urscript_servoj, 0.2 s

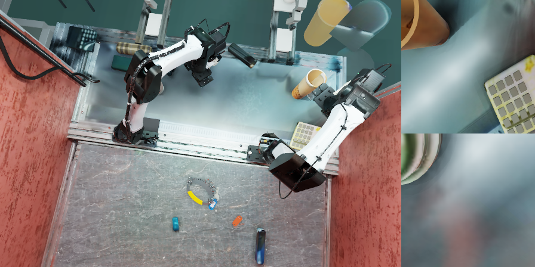R joints 140 120 100 -77 -4 4, -295 -69 83, 4 -13 -99, 71 71 -6, 93. L joints 147 63 68 -76 -3 8, -187 417 214, -30 13 -94, 64 77 -10, 92. Camera 123 11 949, -19 -3 -98, -14 99 0
servoj([2.4507, 2.0873, 1.7523, -1.3435, -0.0768, 0.0680]) # right
rq_move(1) # right
servoj([2.5612, 1.0989, 1.1940, -1.3310, -0.0526, 0.1442]) # left
rq_move(4) # left

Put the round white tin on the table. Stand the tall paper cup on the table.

servoj([2.5189, 2.1467, 1.9114, -1.3526, -0.0358, 0.0195]) # right
servoj([2.6796, 1.1772, 1.2708, -1.2687, -0.0044, 0.1151]) # left
rq_move(1) # left
